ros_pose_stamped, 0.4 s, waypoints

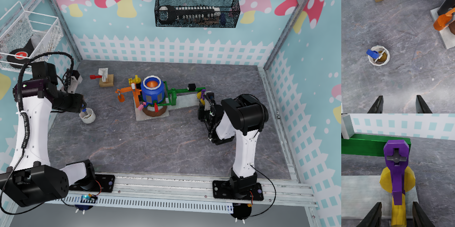R 418 -179 39, 94 23 -25, 24 -97 0, 37. L 236 339 227, 48 -6 -88, -12 -99 0, 38. Camera -198 -32 845, 56 2 -83, 5 -100 1
right_pose: {position: {x: 0.4182, y: -0.1788, z: 0.0389}, orientation: {x: -0.786, y: -0.095, z: -0.606, w: 0.075}}
right_gripper: {position: 0.0374}
left_pose: {position: {x: 0.2363, y: 0.3387, z: 0.2275}, orientation: {x: 0.967, y: -0.060, z: 0.249, w: 0.014}}
left_gripper: {position: 0.0383}

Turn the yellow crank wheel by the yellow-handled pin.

right_pose: {position: {x: 0.4206, y: -0.1786, z: 0.0351}, orientation: {x: -0.792, y: -0.098, z: -0.598, w: 0.071}}
right_gripper: {position: 0.0372}
left_pose: {position: {x: 0.2362, y: 0.3390, z: 0.2274}, orientation: {x: 0.966, y: -0.063, z: 0.250, w: 0.020}}
left_gripper: {position: 0.0395}
